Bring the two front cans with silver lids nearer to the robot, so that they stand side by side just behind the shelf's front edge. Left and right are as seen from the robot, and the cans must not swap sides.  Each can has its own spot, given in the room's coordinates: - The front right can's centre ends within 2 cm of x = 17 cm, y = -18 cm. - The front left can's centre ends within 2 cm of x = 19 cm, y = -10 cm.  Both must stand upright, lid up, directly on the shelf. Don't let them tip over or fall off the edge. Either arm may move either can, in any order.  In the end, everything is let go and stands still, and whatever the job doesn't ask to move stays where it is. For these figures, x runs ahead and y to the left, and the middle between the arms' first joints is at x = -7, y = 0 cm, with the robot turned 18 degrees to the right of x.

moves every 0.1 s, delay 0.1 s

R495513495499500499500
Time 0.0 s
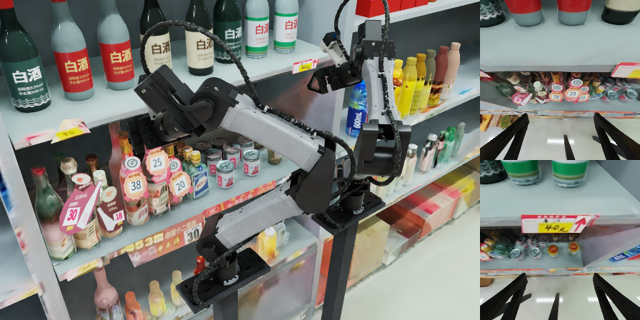C534 R555620528453555569582500557093 L450620455449553568581501559093

R490527490
R490528490
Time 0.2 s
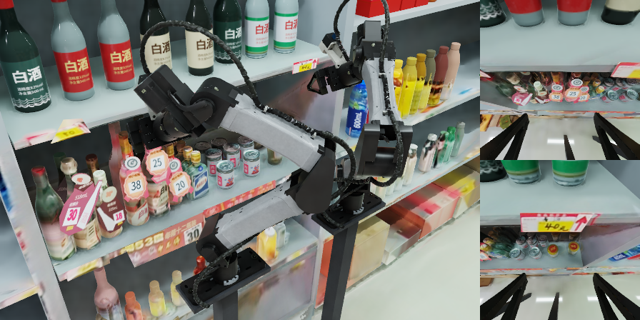C534 R553624526451556567581499559093 L450620455449553568581501559093

R492527492498503499500
R492526496498504498500
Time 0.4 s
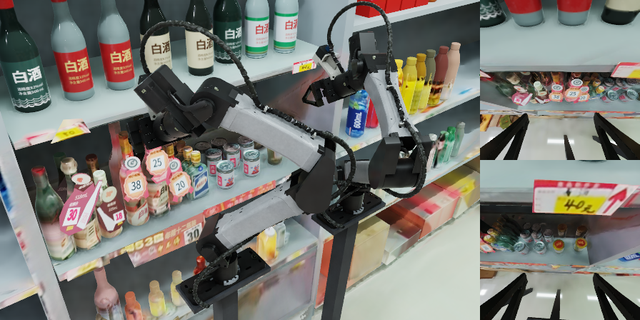C534 R551629523451558565580500561093 L450620455449553568581501559093

R491524497498503498500
R492526497498504498495
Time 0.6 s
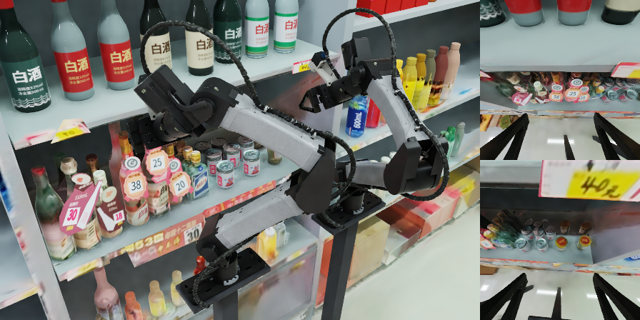C534 R547635520448561560575500566093 L450620455449553568581501559093

R491525500499505498495
R487527498499503499500
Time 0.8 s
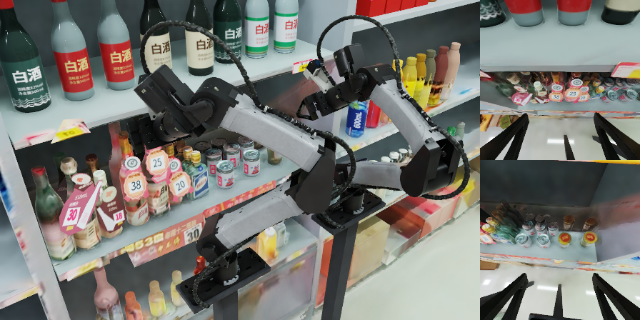C534 R545640519449564558575499567089 L450620455449553568581501559093

R484526498499503499500
R482525500499504499500
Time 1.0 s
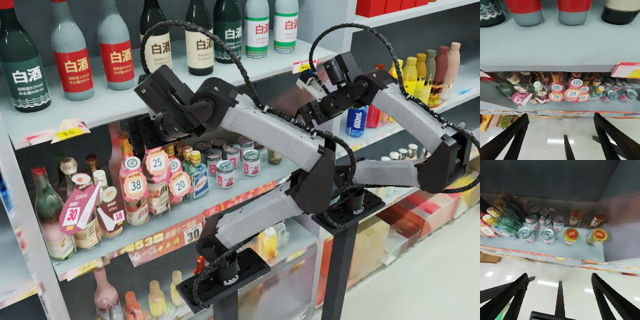C534 R542646517449567554572499570089 L450620455449553568581501559093

R478525499499503500500
R475526501498502499493
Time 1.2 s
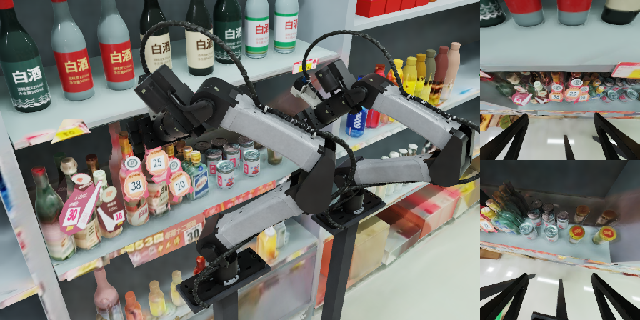C534 R538650514448569551569499572089 L450620455449553568581501559093

R472526501498502499493
R469524500498501500500
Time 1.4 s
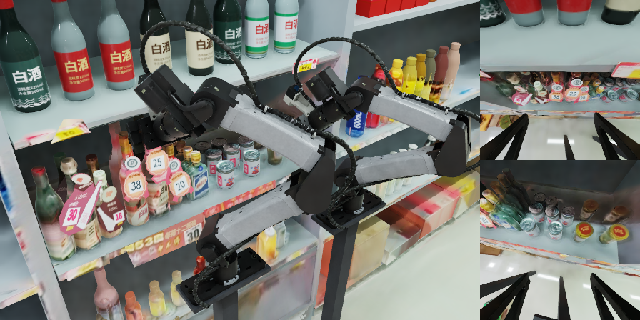C534 R534656513450572548568499573082 L450620455449553568581501559093

R465523499498499500495
R463521500499499501495
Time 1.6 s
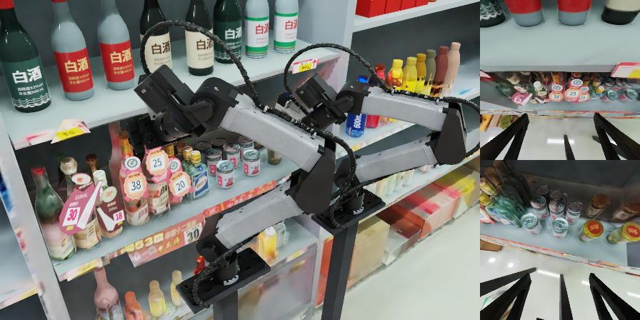C534 R529661512451575544566498576080 L450620455449553568581501559093

R461520500499498501500
R458519500500497503500
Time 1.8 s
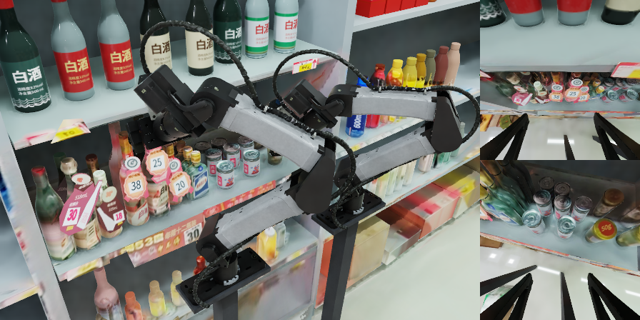C534 R523667511453578541563498578078 L450620455449553568581501559093

R456516501501496505500
R456514501502496506500
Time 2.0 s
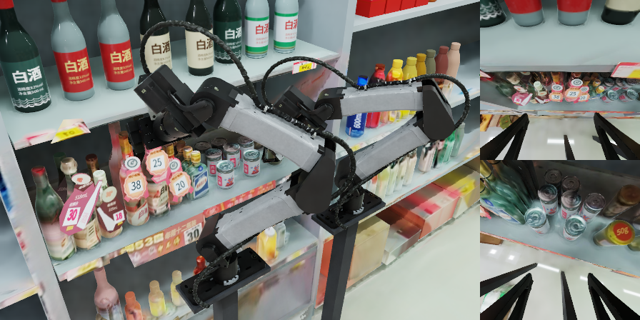C534 R518670511453579539561498579078 L450620455449553568581501559093

R457511503502496507494
R461507503502497508494
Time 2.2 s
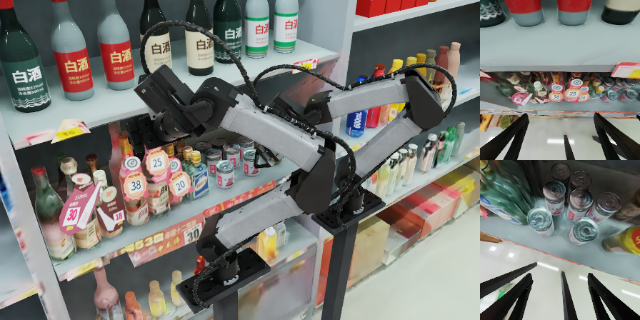C534 R512674511453580537559497581075 L450620455449553568581501559093

R465503504502497508500
R470501502502497507500
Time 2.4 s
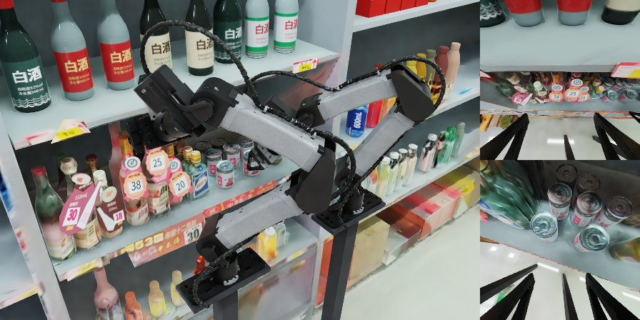C534 R508676512451579538559498581073 L450620455449553568581501559093

R478499501501497506500
R481497501501498505500
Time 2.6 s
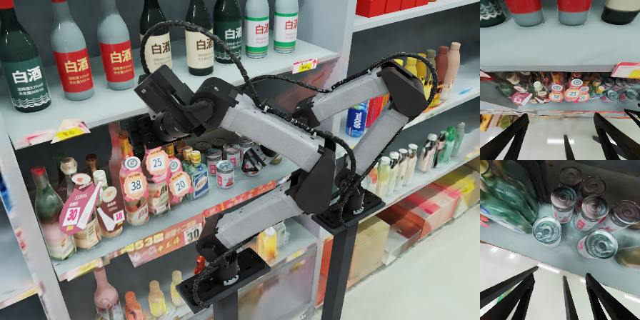C534 R505678512450578537558498581073 L450620455449553568581501559093

R482495501501498504500
R482496501501498504500
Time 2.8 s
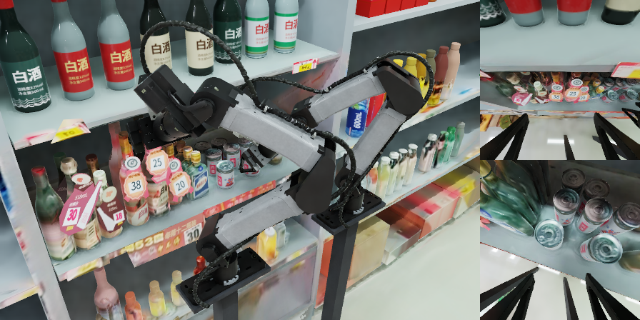C534 R504678512450578537558499581073 L450620455449553568581501559093

R482494501501498504500
R481492502502498505500
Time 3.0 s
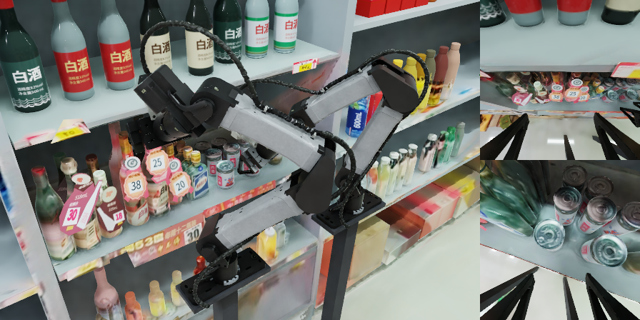C534 R503679513450578537558499582073 L450620455449553568581501559093

R481492502502499505500
R481493502501499504500
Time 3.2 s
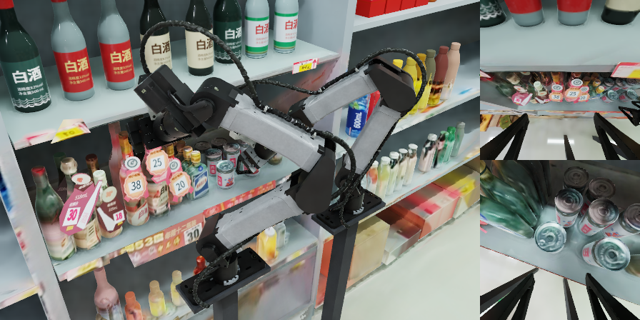C534 R501680513449578537558499582073 L450620455449553568581501559093

R484492501501499504500
R487491501501499504500
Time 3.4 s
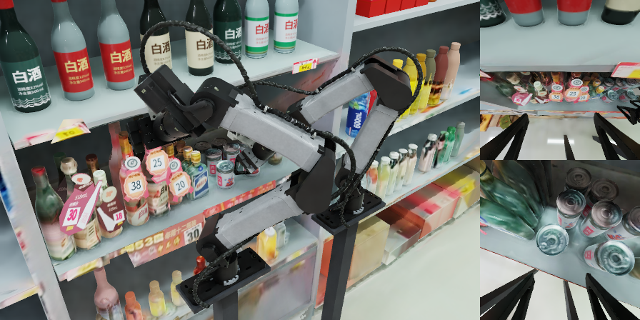C534 R500680513450578537557499582073 L450620455449553568581501559093

R490491500501499504500
R491492500501499504500
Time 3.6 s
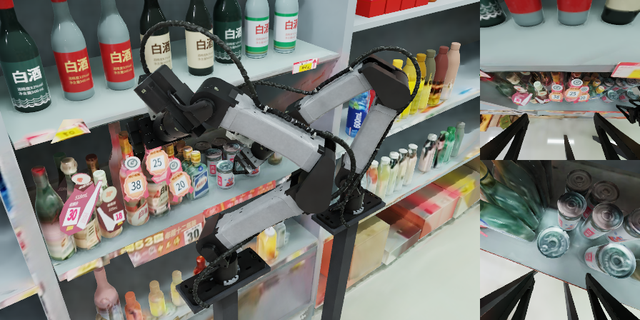C534 R499680513449578537557499582073 L450620455449553568581501559093

R491492500501499504500
R492492500501499503500
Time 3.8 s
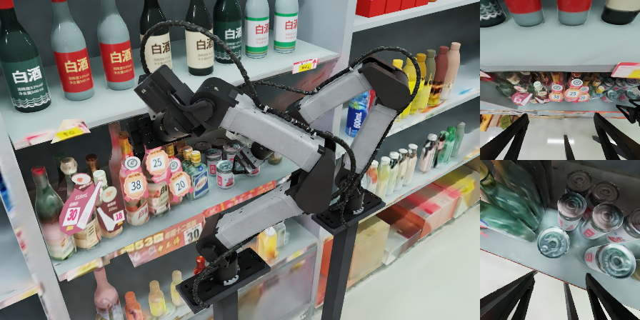C534 R499680513449578537557499582073 L450620455449553568581501559093

R492493500501499503500
R493493499501499503500
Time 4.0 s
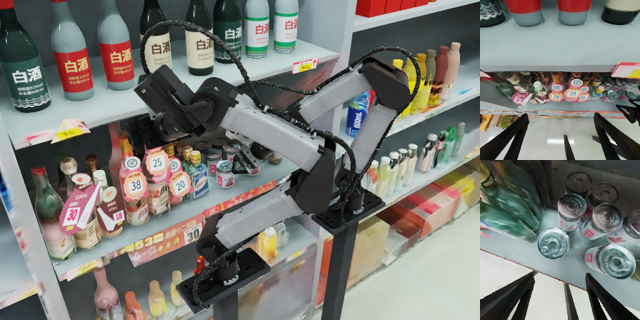C534 R499679513448577537557499582073 L450620455449553568581501559093

R493493500501499503500
R493493499501499503500
R493493499501499503500
R493493500501499503500
R493493500501499503500
R493493500501499503500
R493493500501499503500
R493493500501499503500
R493493500
R494494499
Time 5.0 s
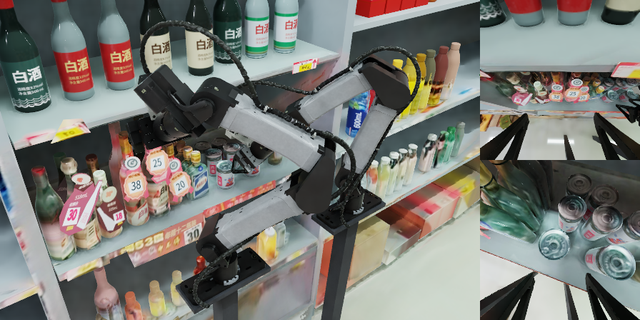C534 R498679513448577537557499582073 L450620455449553568581501559093

R496496499
R498498499
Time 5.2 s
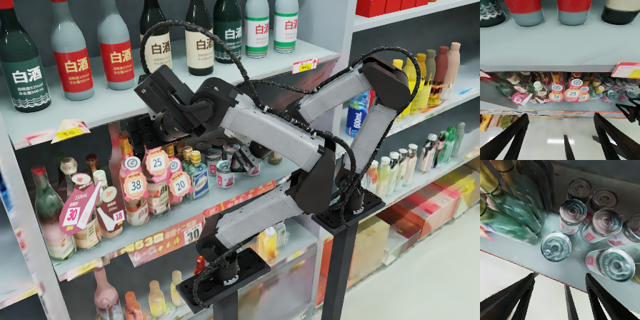C534 R497678513447576537557500582073 L450620455449553568581501559093

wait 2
R493504498500505500492
R487509497500510500492
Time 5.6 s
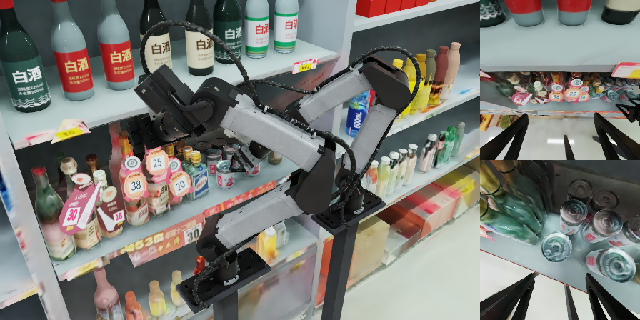C534 R497678513447576537557500582069 L450620455449553568581501559093

R482518504500510500500
R482524515501509501500
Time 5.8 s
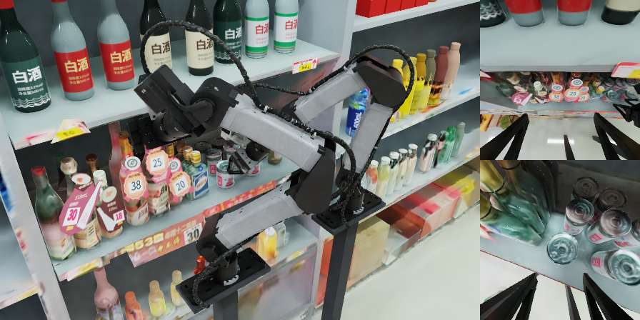C534 R493681511449577538558499581065 L450620455449553568581501559093

R483523521501507502500
R483519522502506503500
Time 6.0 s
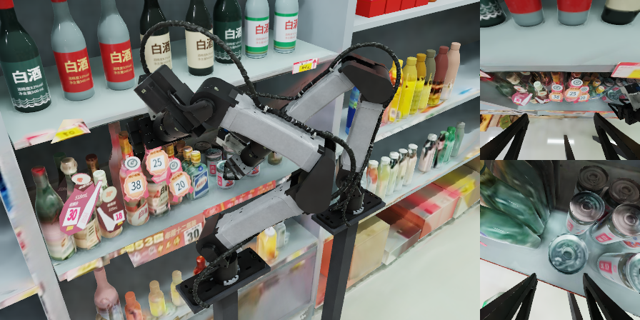C534 R491687512451578538560498580065 L450620455449553568581501559093

R484511520502505504500
R486507516502503505500
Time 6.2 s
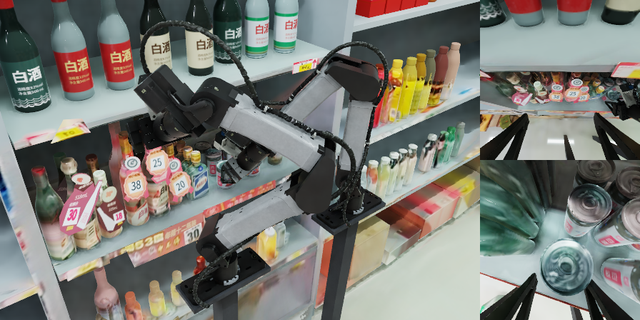C534 R489690515452578540562498579065 L450620455449553568581501559093

R491502512501502504473
R496500509501502502473
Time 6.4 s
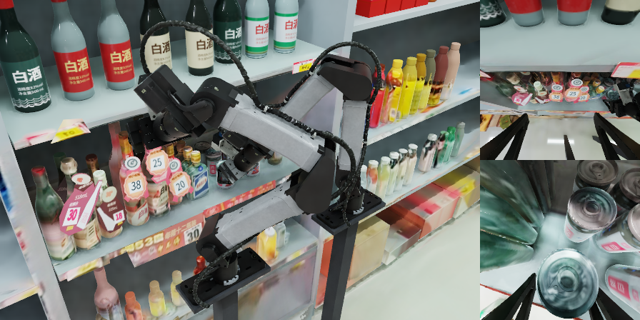C534 R487691517450577541563499578052 L450620455449553568581501559093

R498500505501501501486
R499500505501501501488
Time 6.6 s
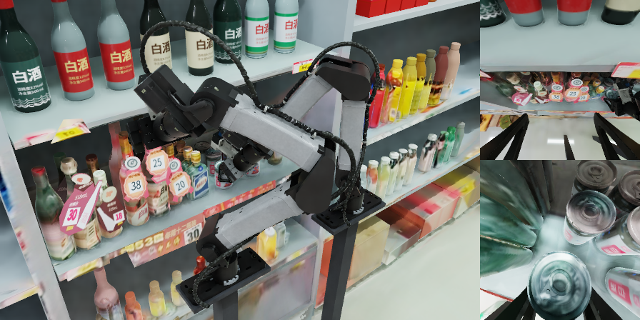C534 R487691517450576541562499578051 L450620455449553568581501559093

R499500505500501501488
R499500505500501501488
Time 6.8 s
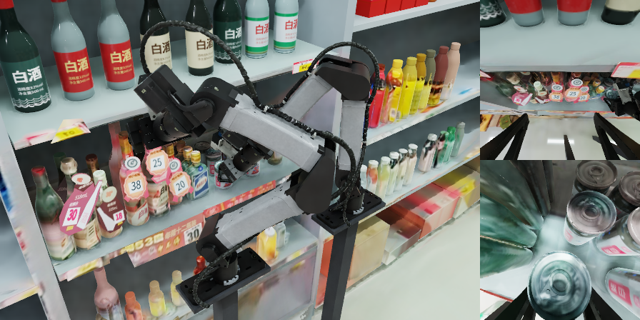C534 R487691517450576541562499578051 L450620455449553568581501559093

R500491504500502501490
R500483504501503502490
R506476498501505504490
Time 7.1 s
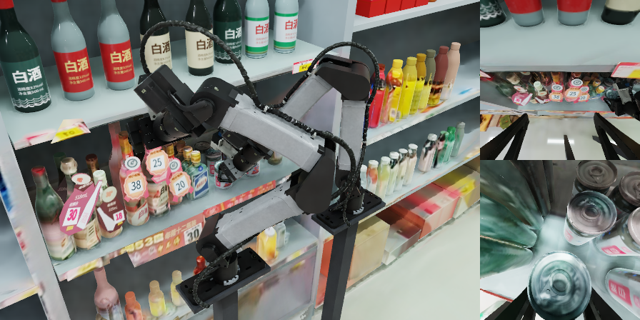C534 R487690517450577541562499578051 L450620455449553568581501559093

R513470493502508506490
R515477493502509506490
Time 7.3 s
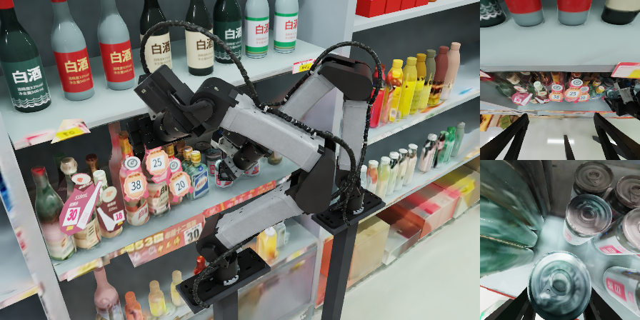C534 R487684515447574542564502577051 L450620455449553568581501559093

R517491495502508504490
R519507499501508500490
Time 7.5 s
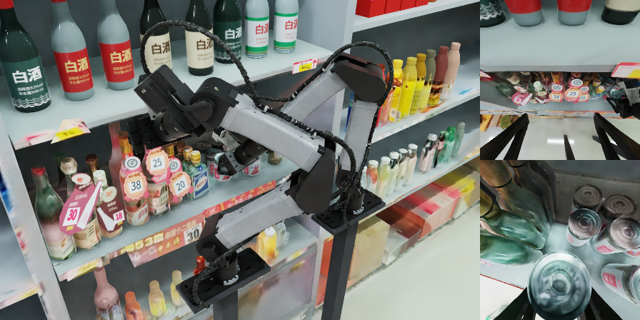C534 R487682514446572543565503576051 L450620455449553568581501559093

R519511500501507499490
R515506499502507501490
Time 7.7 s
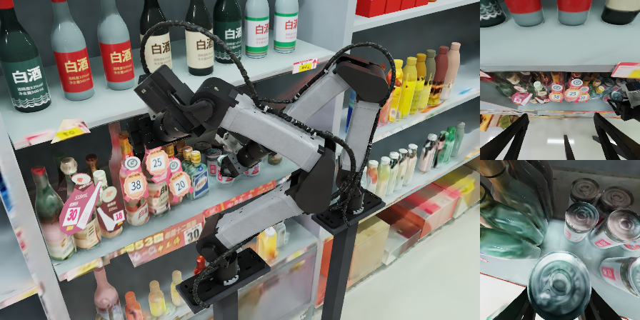C534 R491685513449574544566502575051 L450620455449553568581501559093

R512502499502506502490
R509498501502506503490
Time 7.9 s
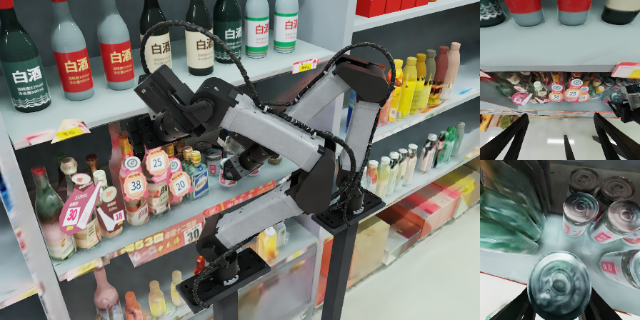C534 R492687511450574544567501574051 L450620455449553568581501559093

R505495504502505504490
R504494505502505504490
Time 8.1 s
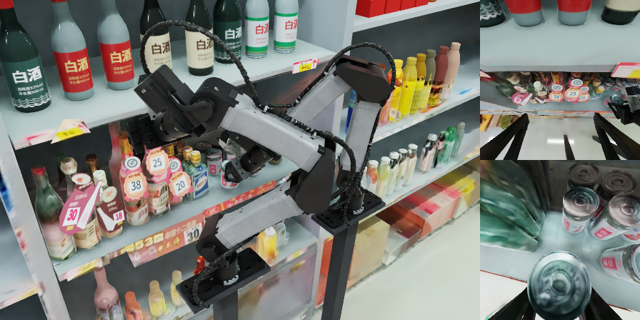C534 R492686511450574544567501574051 L450620455449553568581501559093

R504495505502504503490
R505496505502504503490
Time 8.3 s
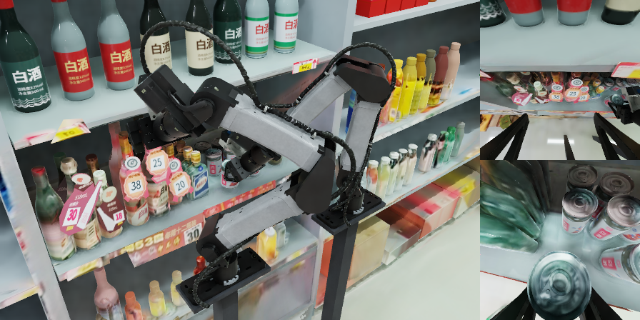C534 R492686511450574545568502574051 L450620455449553568581501559093

R504496505502504503490
R504496505502504503490
R504496505502503503490
R504496505502503503490
R504496505502503503490
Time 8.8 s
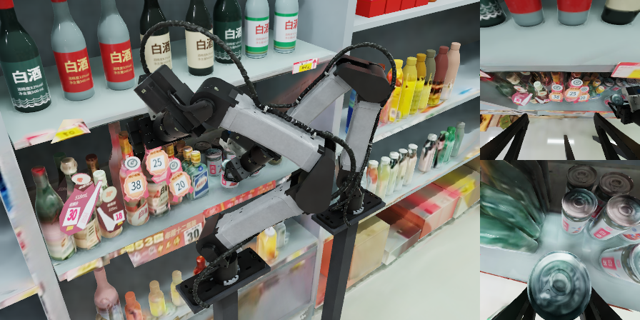C534 R492686512449574545568502573051 L450620455449553568581501559093

R504496505502503502490
R504495505502503502490
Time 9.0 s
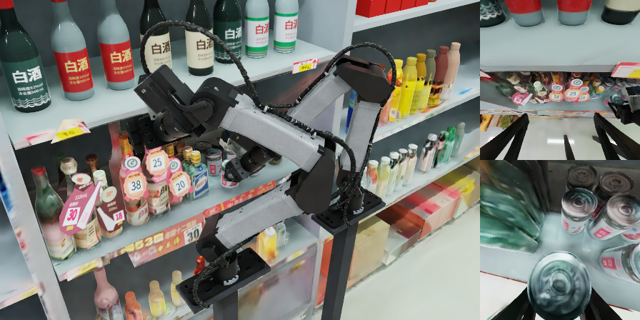C534 R492686512449574545568502573051 L450620455449553568581501559093

R504495505502503502490
R504496505502503502490
R504496505502503502490
R504495505502503502490
R504495505502503502490
R504496505502503502490
R504496505502503502490
R504495505502503502490
R504495505502503502490
R504495505502503502490
R504495505502503502490
R504495505502503502490
R504497504502503502490
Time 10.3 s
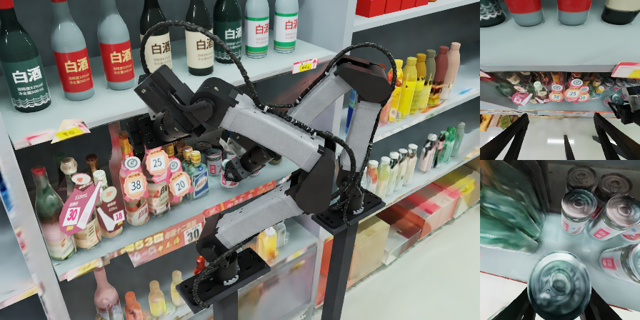C534 R492685512449573545568502573051 L450620455449553568581501559093

R504499503502503501490
R507508499500502498490
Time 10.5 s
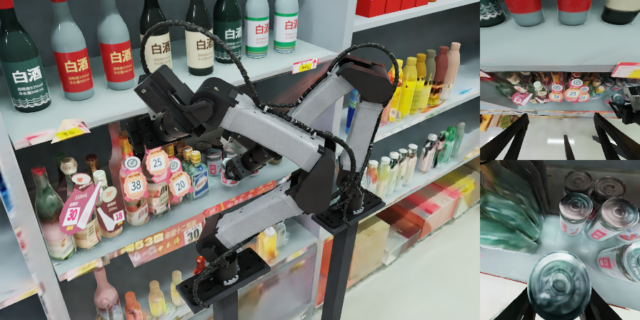C534 R493685512449572547569502572051 L450620455449553568581501559093

R509515495499501496490
R510520493498501495490
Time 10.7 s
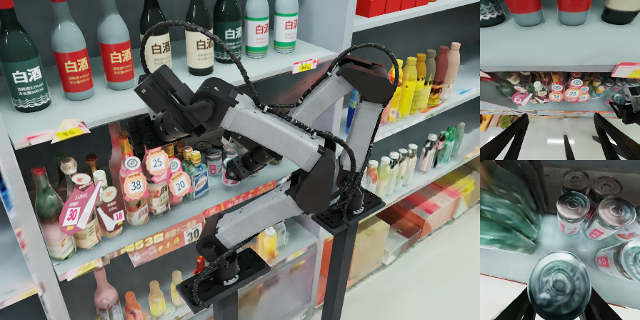C534 R494686512450573547570501572051 L450620455449553568581501559093

R510522493498501494490
R507519496499501495490
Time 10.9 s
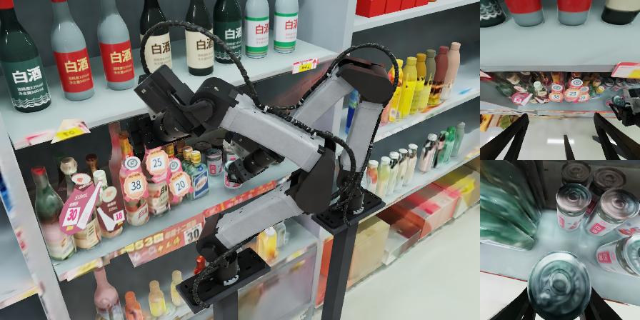C534 R495688511451574546570501572051 L450620455449553568581501559093

R505516498499501497490
R503511499500501498526
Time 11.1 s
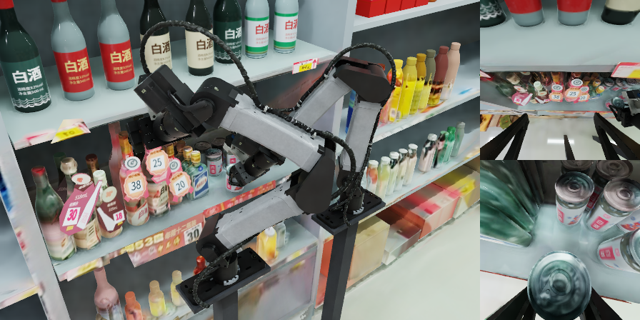C534 R496690511453575546570500572055 L450620455449553568581501559093

R501508499500500499526
R501507499500500499518
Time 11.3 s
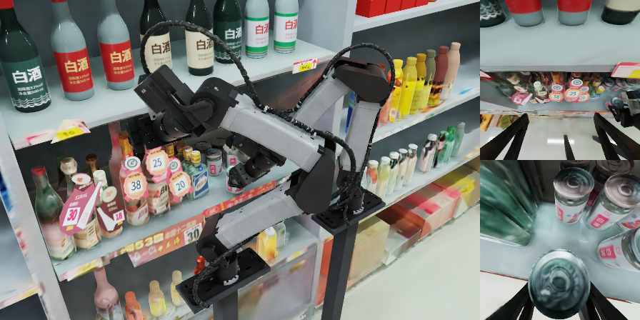C534 R495690511452574547570500571076 L450620455449553568581501559093

R503509498
R505510498499500496500
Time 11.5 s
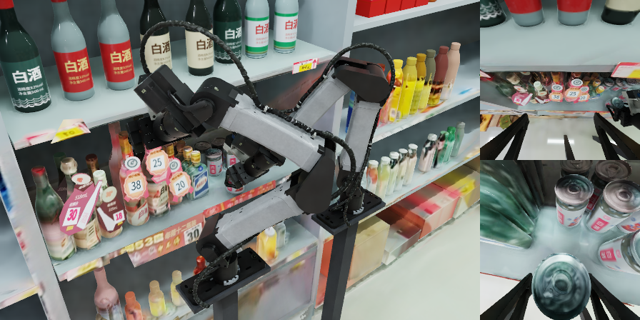C534 R495689511451573547570501571076 L450620455449553568581501559093

R506511497499500495500
R512503492499500495500
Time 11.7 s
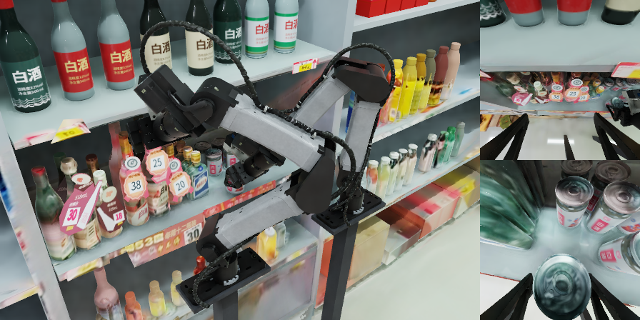C534 R495689511451573547570501571076 L450620455449553568581501559093

R518494486499500495500
R529482488499500495500
